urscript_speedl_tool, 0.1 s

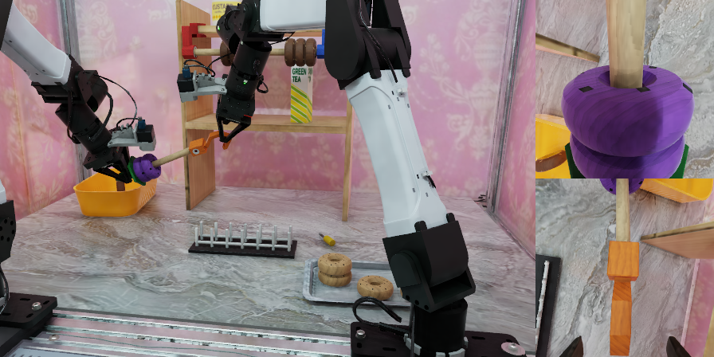R -85 130 908, -35 84 43, -4 -47 88, 58. L -304 238 952, 40 82 41, 4 43 -90, 20. Camera 358, 0 25 97, 100 0 0

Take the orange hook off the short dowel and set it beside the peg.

speedl(in_tool([0.001, 0.003, 0.008, 0.00, 0.00, 0.00]), a=5) # right
rq_move(99) # right
speedl(in_tool([0.000, 0.000, 0.000, 0.00, 0.00, 0.00]), a=5) # left
rq_move(234) # left
